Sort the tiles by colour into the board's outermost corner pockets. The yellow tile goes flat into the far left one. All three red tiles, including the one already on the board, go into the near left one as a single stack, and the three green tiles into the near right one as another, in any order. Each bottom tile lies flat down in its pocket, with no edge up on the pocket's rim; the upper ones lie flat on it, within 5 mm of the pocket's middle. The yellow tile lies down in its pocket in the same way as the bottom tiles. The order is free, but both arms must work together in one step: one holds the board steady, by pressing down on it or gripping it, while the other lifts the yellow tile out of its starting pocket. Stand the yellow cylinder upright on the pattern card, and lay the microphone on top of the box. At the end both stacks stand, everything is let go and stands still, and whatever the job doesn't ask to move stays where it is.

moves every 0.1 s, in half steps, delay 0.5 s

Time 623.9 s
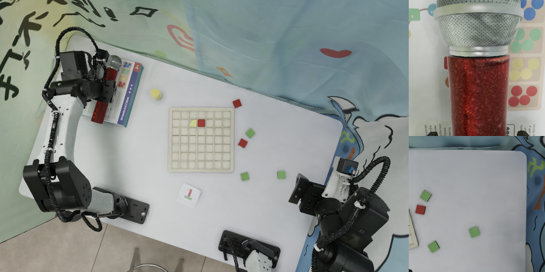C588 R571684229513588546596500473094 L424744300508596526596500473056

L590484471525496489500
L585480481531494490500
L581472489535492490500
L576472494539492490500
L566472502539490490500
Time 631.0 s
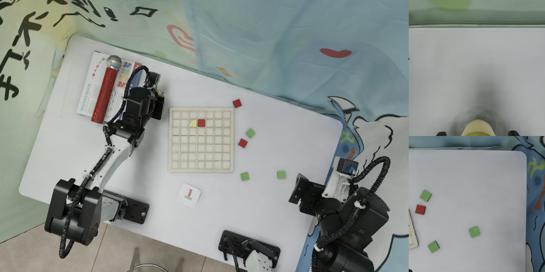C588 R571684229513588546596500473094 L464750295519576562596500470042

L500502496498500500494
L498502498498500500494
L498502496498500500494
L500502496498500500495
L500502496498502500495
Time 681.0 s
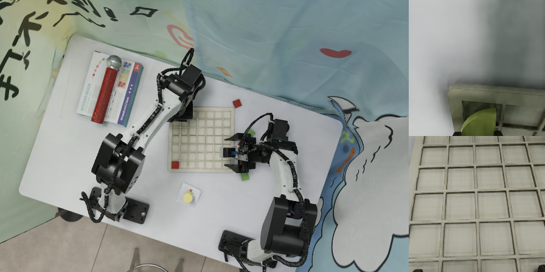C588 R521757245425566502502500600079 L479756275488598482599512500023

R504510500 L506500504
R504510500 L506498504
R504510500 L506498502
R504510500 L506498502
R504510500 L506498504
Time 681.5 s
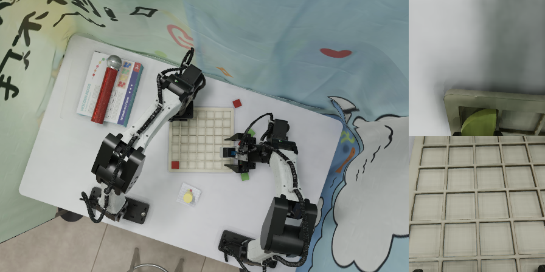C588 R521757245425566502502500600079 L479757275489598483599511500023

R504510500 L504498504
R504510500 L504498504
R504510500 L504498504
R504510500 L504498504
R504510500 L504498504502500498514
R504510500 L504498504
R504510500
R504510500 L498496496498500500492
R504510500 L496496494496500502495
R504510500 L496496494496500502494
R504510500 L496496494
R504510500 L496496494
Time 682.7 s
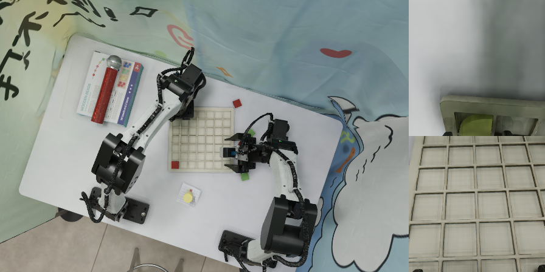C588 R521757245425566502502500600079 L480757277491598485600510500036

R504510500 L496496494
R504510500 L498496494
R504510500 L498496496
R504510500 L500496498498500500505
R504510500 L500496498500500500505
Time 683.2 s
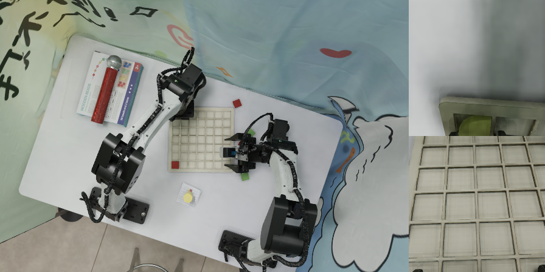C588 R521757245425566502502500600079 L480757277491598485600510500027

R504510500 L500478498500500500511
R504510500 L500458498500500500508
R504510500 L500460500
R504510500 L500470500
R504510500 L498482496
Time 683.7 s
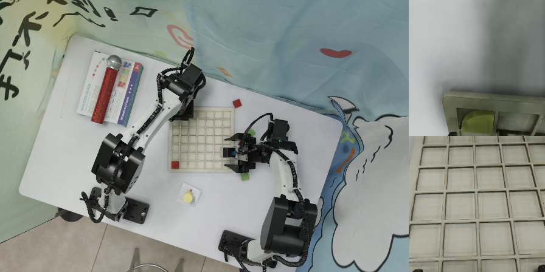C588 R521757245425566502502500600079 L480756276490598484599511500031

R504510500 L498486498
R504510500 L500488500
R504510500 L500488502
R504510500 L502488502
R504510500 L502490502
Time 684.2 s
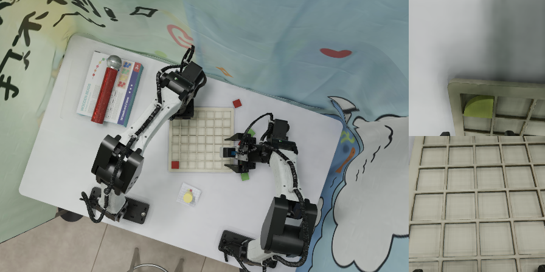C588 R521757245425566502502500600079 L480753276489598483599511500039

R504510500 L500496500
R504510500
R504510500
R504510500
R504510500
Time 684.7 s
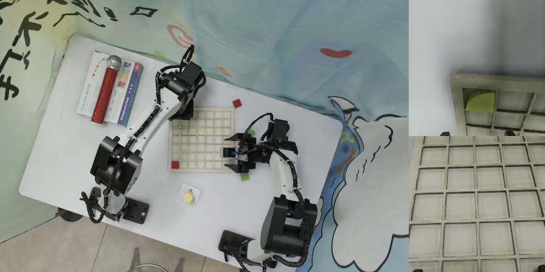C588 R521757245425566502502500600079 L480751276490598484599511500039

R504482498 L500482500
R504456498 L500460500
R504424500 L498418500
R504392498 L496386498
R504382496496506492464 L475386487502502494500
R500380492492516492464 L454402471503504490500
R501392484484524491481 L436422462501508488500
R495416482484520495500 L448460471496506492500
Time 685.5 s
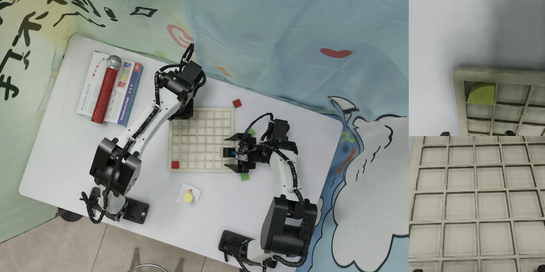C588 R522757245426567501502500600079 L480747277490598484599510500039

R505428478484522495500 L446488471497510490500
R515436475484524493500 L440508469499512488500
R526434471484528491500 L426508468501512484500
R520438471486524495500 L450500491509510482500
R526448467486528495500 L456496500515514479500
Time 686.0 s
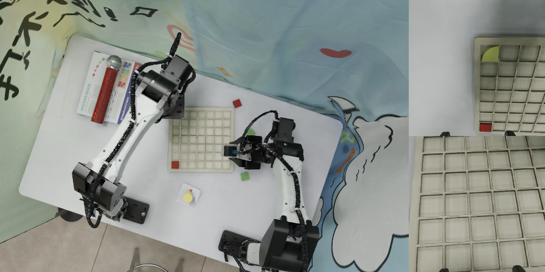C588 R525745246433574506508499600044 L473724275497600494600503500039

R530456462484530493500 L452504497515516479500
R534458458482532491500 L439508488513516477500
R524458465488526495500 L456506500513512481500
R530460462488530493500 L460504502517518479500
R539464456486538491500 L456506500519520475500
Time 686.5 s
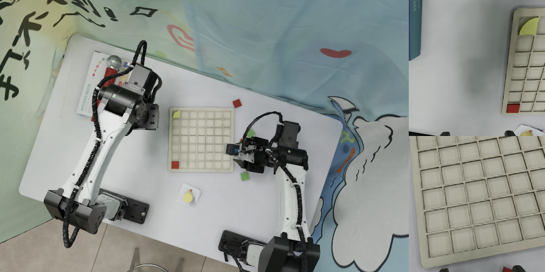C588 R529741245440580510520503598044 L459721268502600494600498497039

R534462462488532493500 L464508502517518477500
R540462464491538489500 L466504504521518475500
R546464463491542487500 L474502507524522473500
R557466455491548485500 L476508505526524469500
R564464460495552484500 L477504509530524468500
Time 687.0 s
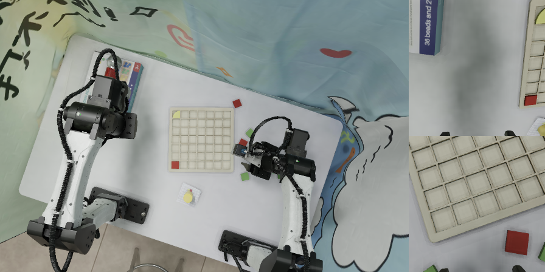C588 R537741241450585513536507593044 L446720263512599500599488493039

R564466460497554484500 L489504513534526468500
R564470464499554484500 L495502518536526466500
R562470469503554482500 L505504522528522474500
R561472475505554482500 L511504525521518481500
R555474481509554482500 L515506525517514489500
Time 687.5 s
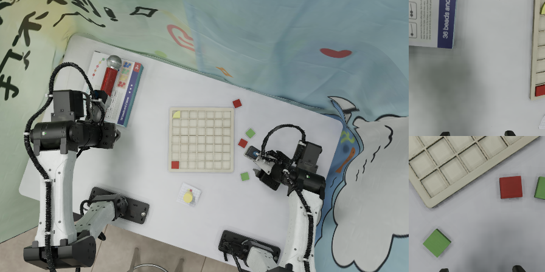C588 R548740235463591519559507581044 L436719258525597508596476486039

R553476487511554483500 L511508523513508491500
R548480493515556481500 L509508523510506493500
R546480499517556481500 L507508520508504492500
R540484506519558481500 L505508518506504494500
R537484514523558481500 L503506514504502496500
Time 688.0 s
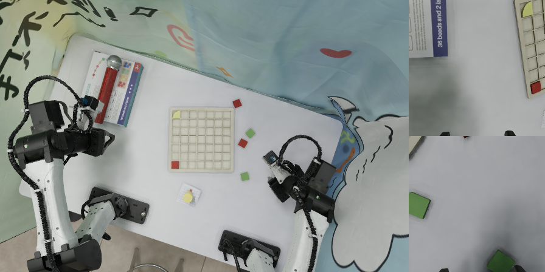C588 R560740227481595524581502558044 L435718258537592516591468475039

R531486520523554489500 L499506510
R525482523520546495500 L500506506
R518478529520538499500 L498506502
R513480527518530501500 L498506498
R507486522516520503500 L498504498
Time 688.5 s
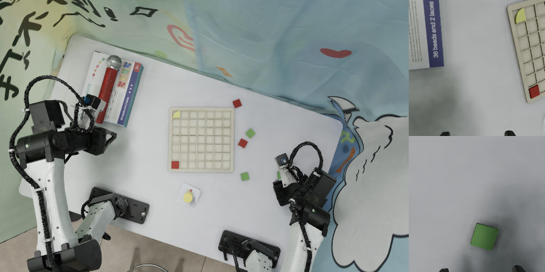C588 R567744224500596528595491530044 L436718260540590519590467471039

R503490520512514501500
R503492520510508501500
R501488518510506501500
R501482518510504499500
R499478516510502499500
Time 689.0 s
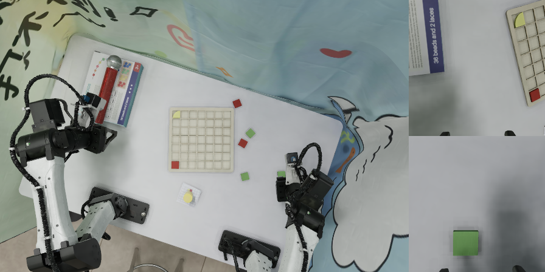C588 R570746226508594532599489509044 L436719261540589520589466471039

R499478514510502499500
R499478512510502501500
R499478512510502501500
R499480512508502500500
R499480512508502498500
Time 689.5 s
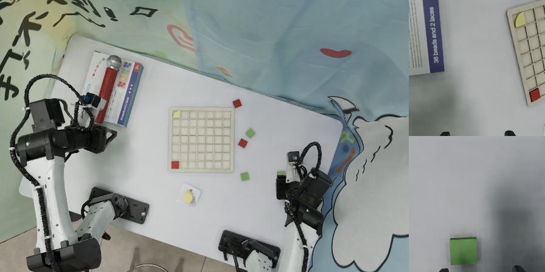C588 R570748226508594532599489506044 L436719261540589520590466471039

R499480510508500498500
R501482510506500498500
R502488508
R502494506
R502494506
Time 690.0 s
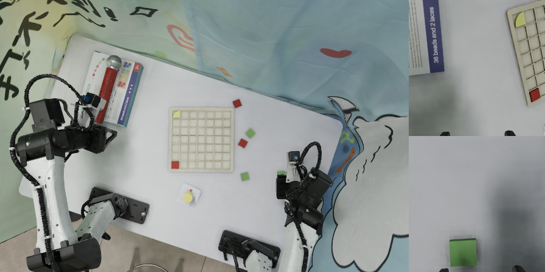C588 R570747227509594533599489504044 L436719261540589520590466471039

R502494506
R500496504
hold
hold
R498502498
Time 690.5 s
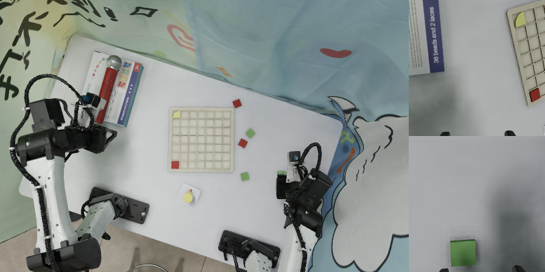C588 R570746227509593535599488504044 L436719261540589520590466471039

R498502498
R498502498
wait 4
R492524492492498506500
R489540487485498509500
R487552483479498511500
R489544483483498509500
R489536485486498507500
R491532485488500507500
R491534483486500507500
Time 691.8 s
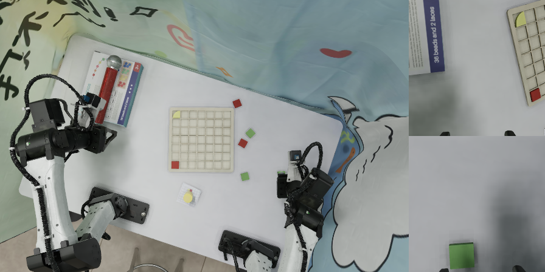C588 R570746228508594534599490504044 L436719261540590519590466471039

R491532483486498507500
R491526485490500505500
R491526485490500505500
R491526485490498505500
R491530483488498505500
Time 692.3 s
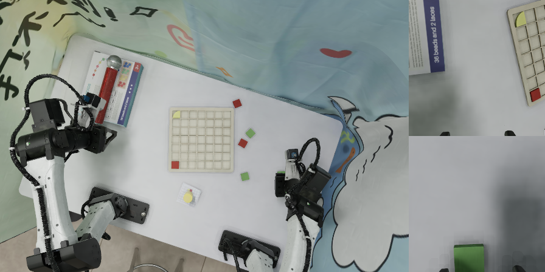C588 R569753226503597526600495505044 L436719261540590519590466471039

R491524485490498505500
R493516488492500504500
R495512490
R494512492
R495512490
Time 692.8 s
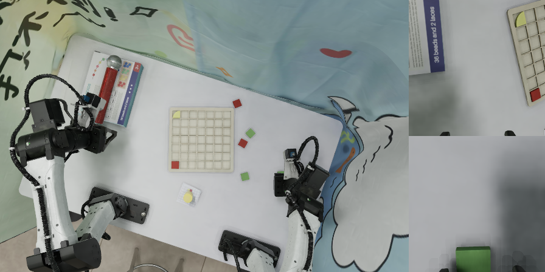C588 R569756225501598522600498505044 L436719261540590519590466471039

R494512492
R494508492
R494506492
R496506492
R496506494
R498506494
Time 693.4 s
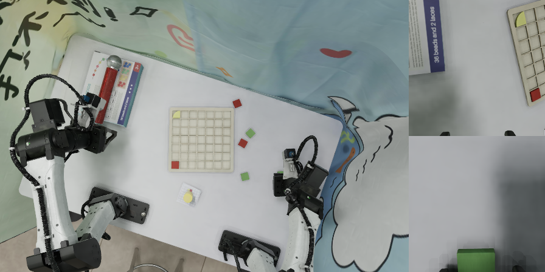C588 R568757225500598520600499505044 L436719261540590519590466471039

R498506494
R498506494
R498506494
R498506494
R498506494
R498506494
R498506494
R498506494
R498506494498500500495
R498506494498500500495
R496506494498500502492
R494506494498500502492
R492504494498498504492
R492504494498498504492
R492502494498498504492
R492502494498498504492
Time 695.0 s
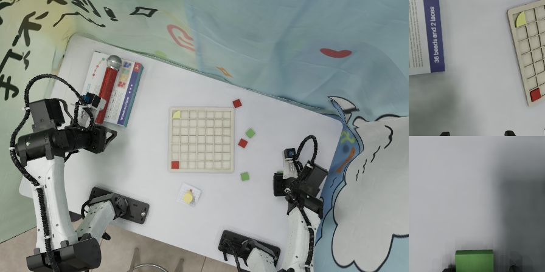C588 R569757225501598520600498505038 L436719261540590519590466471039

R492502492498498504492
R492502492498498504492
R492502492498498504492
R492502492498498504495
R492502492498498504506
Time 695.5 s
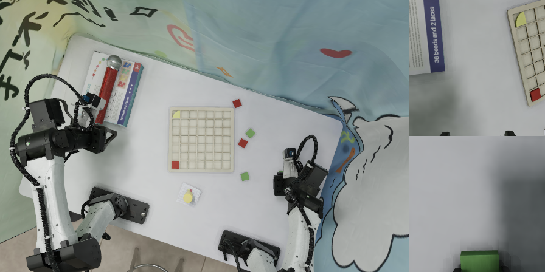C588 R569757225502598520600497505024 L436719261540590519590466471039

R490486491
R490468491
R476436493494500502500
R464406496492502498500
R447402513496502492500
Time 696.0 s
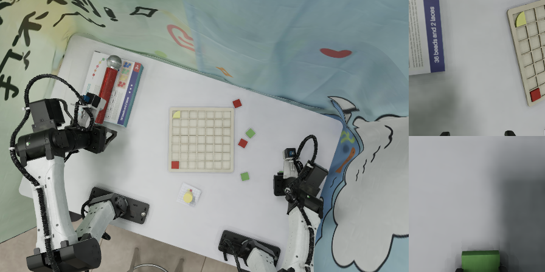C588 R569757225502598520600497505023 L436719261540590519590466471039

R443414525503506486500
R441438519501510484500
R441454517501516484500
R444454525503518482500
R446454535507518482500
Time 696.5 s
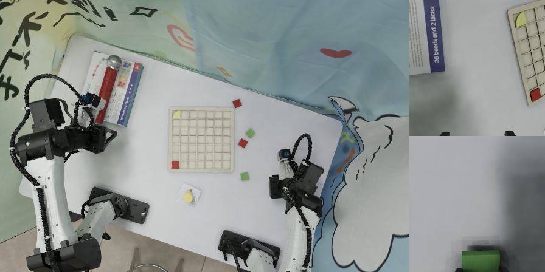C588 R561751224496599513600502509023 L436719261540590519590466471039

R444458539509518482500
R442466539507520484500
R444470535505518484500
R446476539505518484500
R450478539507518484500
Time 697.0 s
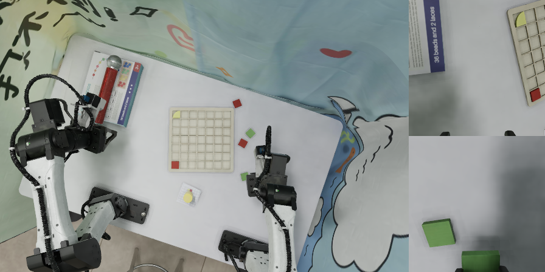C588 R543747224500600505599500511023 L436719261540590519590466471039

R464480538509516484500
R476486537509516484500
R486490537509514486500
R490492537509512486500
R496492538511510489500
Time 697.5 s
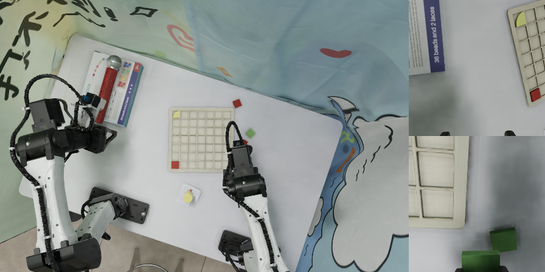C588 R527748227505600500600495509023 L436719261540590519590466471039

R500490540515508491500
R504490540516506493500
R502488542518504493500
R501490546518502493500
R499494548520502495500
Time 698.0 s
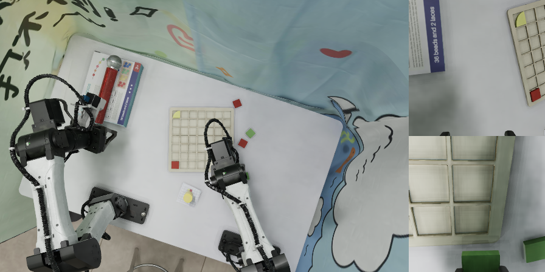C588 R522752227510599494599490504023 L436719261540590519590466471039

R499494548520502495500
R501490548520502495500
R501486544520502495500
R502484542520502495500
R502482540520502495500
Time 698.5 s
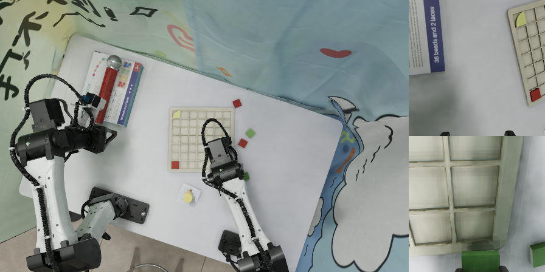C588 R522754227511599492599489503023 L436719261540590519590466471039

R504482540518500495500
R504482538518500495500
R502482536516500495500
R500482532514500497500
R499484524512500501500
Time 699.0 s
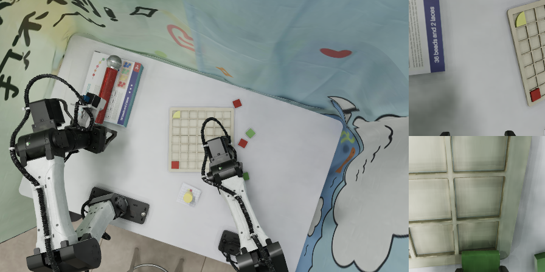C588 R521755228511599493599489502023 L436719261540590519590466471039

R497490514508500500500
R500492504
R500494502
R498494500
R498494500
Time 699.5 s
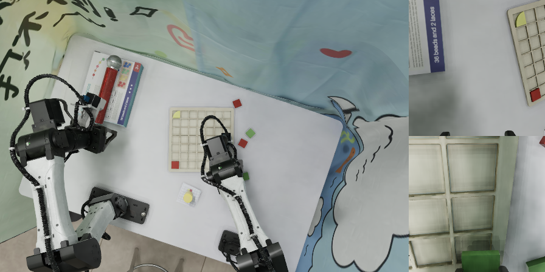C588 R522754232514599499599486501023 L436719261540590519590466471039

R498494500
hold
hold
hold
hold
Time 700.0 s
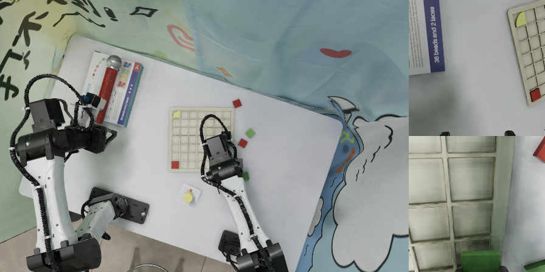C588 R522753233514599501599486501023 L436719261540590519590466471039

R500508496
R500514496498500502500
R500520496
R500522492
R503522490
R503522486492500500500
R503520484492500500500
R503520484492500500500
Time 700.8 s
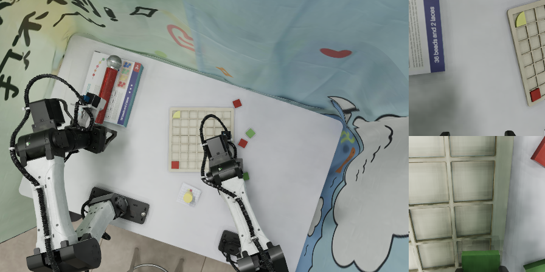C588 R522753234513599502599487501023 L436719261540590519590466471039

R503520484492500500500
R503518486492500500500
R503516488492500500500
R500512492
R500510494
R500506496
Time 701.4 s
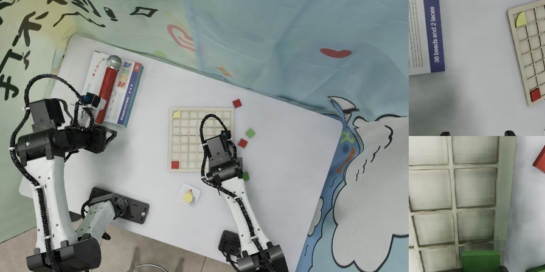C588 R522754234513599503599487501023 L436719261540590519590466471039

R500502498
hold
hold
hold
R496500504502500502500
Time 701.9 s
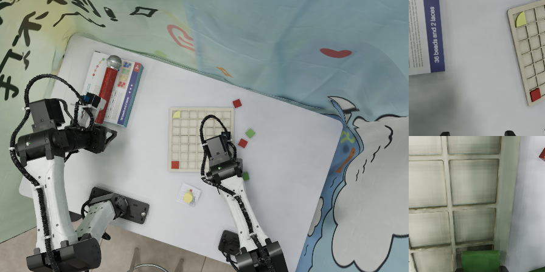C588 R522755233514599500599486501023 L436719261540590519590466471039

R492500508504500504500
R493500510
R496500508
R498500506
R498500506
R498500506
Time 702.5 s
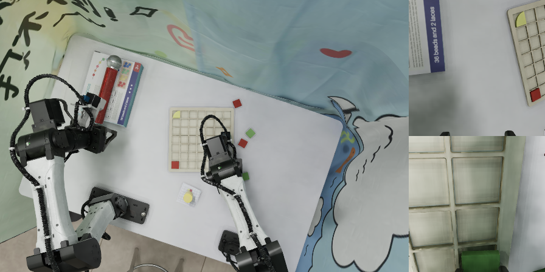C588 R521756233513599500599487501023 L436719261540590519590466471039

R498500506
R498500504
R498500504
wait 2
R500500500500500500514
hold
R500500500500500500496
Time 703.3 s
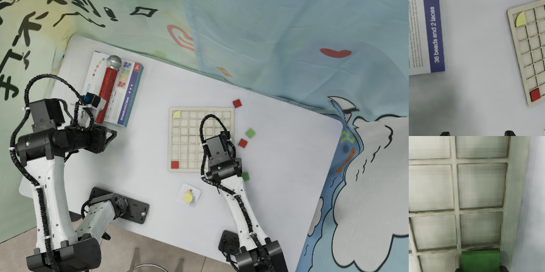C588 R521756234511599501599489501023 L436719261540590519590466471039

R500500498500500500492
R502500498500500500495
hold
hold
hold
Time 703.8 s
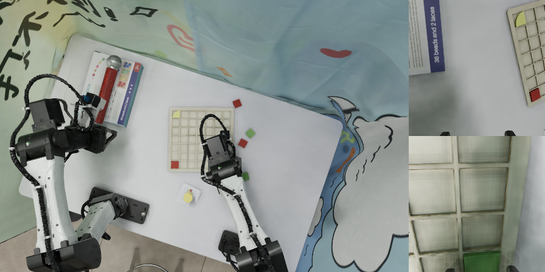C588 R521756234511599502599489501031 L436719261540590519590466471039

R500496500500500500505
R500494500500500500505
R500474500500500500510
R500454500500500500508
R500454500500500500505
R500458502
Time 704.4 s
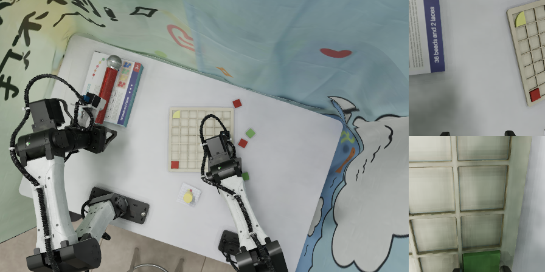C588 R521756234511599502599489501028 L436719261540590519590466471039

R500466500
R500468498
R500470500
R500470502
R498474502
